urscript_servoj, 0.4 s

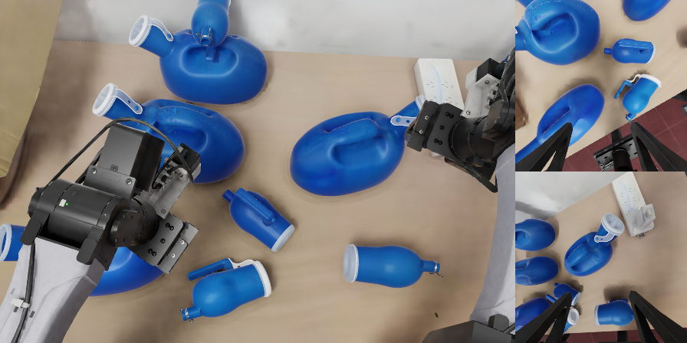R joints -19 90 94 -69 -14 4, 358 -273 241, 47 11 -87, -28 -93 -26, 80. L joints -16 65 68 -71 3 17, 230 128 196, 32 -14 -94, -54 -84 -6, 80. Camera -16 14 853, 46 -3 -89, 2 -100 5
servoj([-0.3282, 1.5652, 1.6442, -1.1969, -0.2452, 0.0769]) # right
rq_move(33) # right
servoj([-0.2848, 1.1431, 1.1871, -1.2478, 0.0566, 0.2933]) # left
rq_move(33) # left

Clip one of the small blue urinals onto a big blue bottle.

servoj([-0.3621, 1.6680, 1.6404, -1.0793, -0.3314, 0.2285]) # right
rq_move(32) # right
servoj([-0.5134, 1.1052, 1.0339, -1.1133, 0.0238, 0.3338]) # left
